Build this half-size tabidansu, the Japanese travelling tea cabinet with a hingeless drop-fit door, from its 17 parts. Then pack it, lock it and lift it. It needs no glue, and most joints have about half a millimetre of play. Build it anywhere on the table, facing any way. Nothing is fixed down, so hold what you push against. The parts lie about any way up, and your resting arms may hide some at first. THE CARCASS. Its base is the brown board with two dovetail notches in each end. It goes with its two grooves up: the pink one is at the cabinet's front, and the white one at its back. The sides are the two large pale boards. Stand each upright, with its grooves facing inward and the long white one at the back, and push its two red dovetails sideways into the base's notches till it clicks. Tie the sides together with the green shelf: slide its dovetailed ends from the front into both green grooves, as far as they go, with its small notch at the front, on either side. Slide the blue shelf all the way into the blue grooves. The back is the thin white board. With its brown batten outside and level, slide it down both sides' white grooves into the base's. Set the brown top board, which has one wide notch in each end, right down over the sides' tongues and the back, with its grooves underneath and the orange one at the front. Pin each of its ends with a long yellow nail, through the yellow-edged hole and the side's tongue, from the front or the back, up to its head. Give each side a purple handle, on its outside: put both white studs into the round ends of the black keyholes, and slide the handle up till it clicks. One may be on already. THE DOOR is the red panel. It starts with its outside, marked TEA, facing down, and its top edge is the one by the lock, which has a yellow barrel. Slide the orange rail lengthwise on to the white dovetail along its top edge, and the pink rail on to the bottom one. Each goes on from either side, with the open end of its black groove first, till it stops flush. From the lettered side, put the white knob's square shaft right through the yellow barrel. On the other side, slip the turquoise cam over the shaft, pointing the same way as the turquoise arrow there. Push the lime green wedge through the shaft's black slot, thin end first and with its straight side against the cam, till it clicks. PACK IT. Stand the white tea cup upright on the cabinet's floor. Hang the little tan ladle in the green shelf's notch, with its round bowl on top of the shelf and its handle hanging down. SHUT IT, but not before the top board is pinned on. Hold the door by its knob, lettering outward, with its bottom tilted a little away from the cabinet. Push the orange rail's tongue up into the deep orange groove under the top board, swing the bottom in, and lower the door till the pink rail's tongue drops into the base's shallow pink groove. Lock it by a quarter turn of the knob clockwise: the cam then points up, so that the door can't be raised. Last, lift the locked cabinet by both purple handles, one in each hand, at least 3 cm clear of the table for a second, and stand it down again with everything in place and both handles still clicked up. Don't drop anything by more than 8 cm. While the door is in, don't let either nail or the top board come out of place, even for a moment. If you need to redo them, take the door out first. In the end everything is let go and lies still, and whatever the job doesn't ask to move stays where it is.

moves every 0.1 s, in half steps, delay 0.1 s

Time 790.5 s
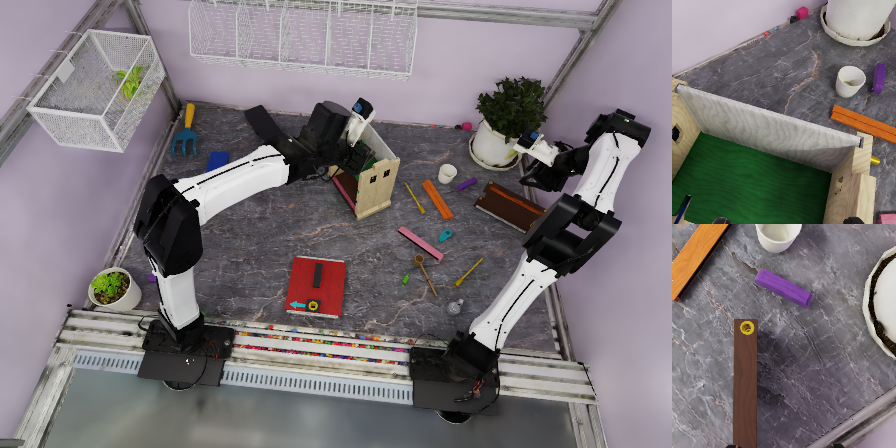C560 R625685388468587538557486581036 L522670394560556558572495430047

R490552487486500516500
R486554481484502518500
R483556478482502520500
R481550478482504520500
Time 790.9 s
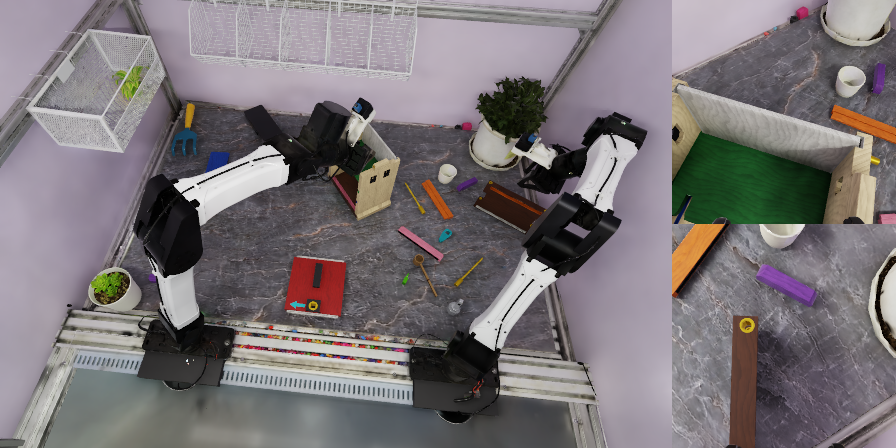C560 R625689388467587536556487582036 L522670394560556558572495430047

R481542478484504520500
R481542478484504520500
R482534480486504520500
R484526482488504517500
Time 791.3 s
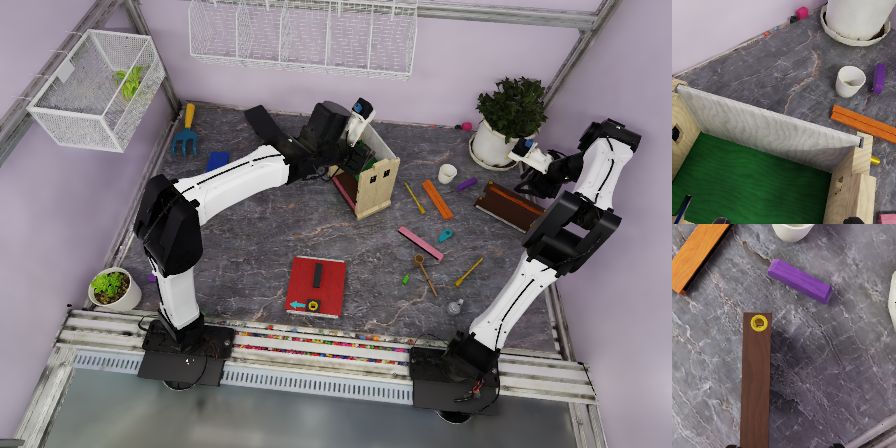C560 R624692386465587534556490582036 L522670394560556558572495430047

R484522484488504517500
R484522482488504517500
R484522482488504517500
R484522482488504517500
R484520484488504517500
R487518487490504515500
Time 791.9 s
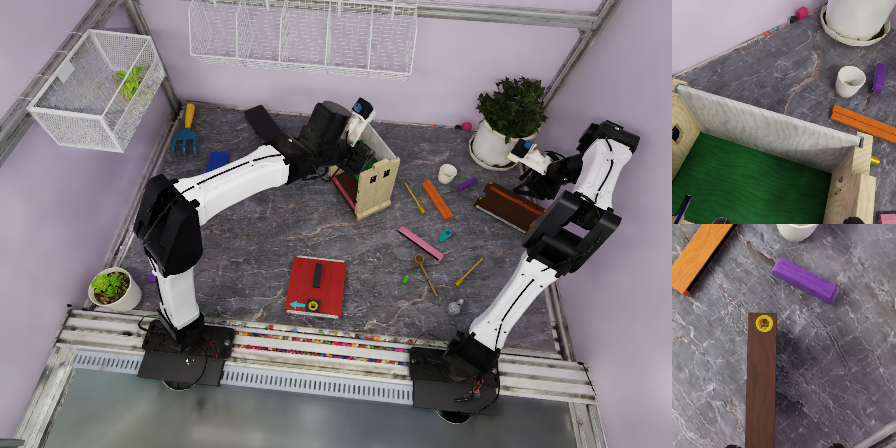C560 R623693386464587533557493582036 L522670394560556558572495430047

R489516491493502511500
R493508495497502506500
hold
hold
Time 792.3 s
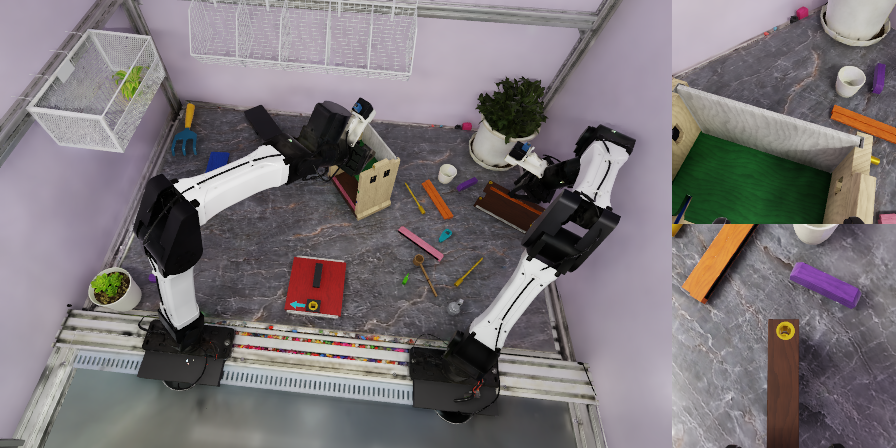C560 R621696385459586530558499582036 L522670394560556558572495430047

R502496500
R504496500
R504496500
R504496500
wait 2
